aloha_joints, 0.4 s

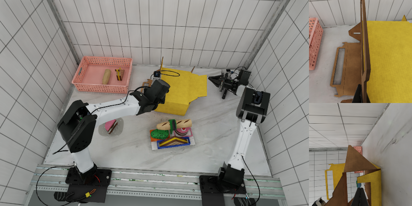R joints -17 145 103 8 -75 56, 578 -306 83, 48 87 -15, -6 -14 -99, 0. L joints -47 101 74 -14 -32 -26, 394 14 174, 82 -9 -57, -11 -99 0, 2. Camera -145 0 856, 56 3 -83, 5 -100 1
[-0.821, 1.765, 1.296, -0.251, -0.563, -0.450, 0.03, -0.300, 2.530, 1.797, 0.135, -1.317, 0.975, 0.00]

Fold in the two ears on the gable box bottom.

[-0.821, 1.765, 1.296, -0.251, -0.563, -0.450, 0.00, -0.253, 2.601, 1.896, 0.222, -1.303, 1.085, 0.00]
